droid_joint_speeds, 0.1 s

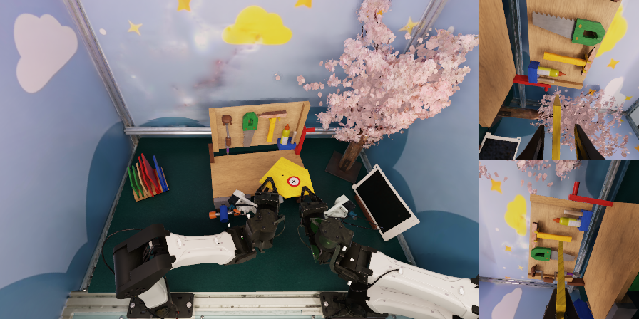R joints 61 50 29 18 56 85, 251 -135 294, 100 8 -3, -2 -14 -99, 6. L joints -68 93 52 41 -57 -99, 284 -35 282, 98 -20 1, 2 16 99, 31. Camera -124 68 897, 63 -1 -77, -1 -100 1

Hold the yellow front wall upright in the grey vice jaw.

[0.00, 0.00, 0.00, 0.00, 0.00, 0.00, 1.00, -0.20, -0.11, -0.14, 0.03, -0.20, 0.01, 0.67]
